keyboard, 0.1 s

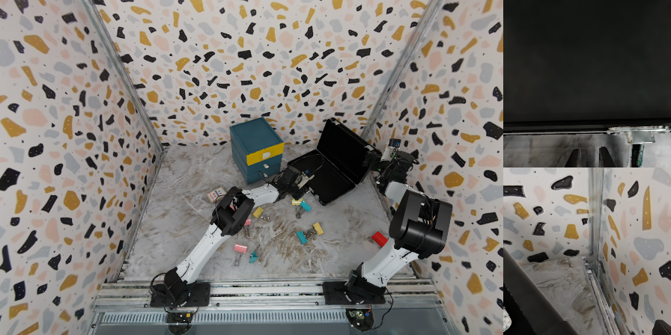R 551 669 619, 23 29 93, 97 0 -24, 89. L 248 850 572, 69 60 42, 50 3 -86, 11. Camera 877, 0 77 64, 100 1 0

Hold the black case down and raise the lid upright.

R> a1 r2 s2 L> z3
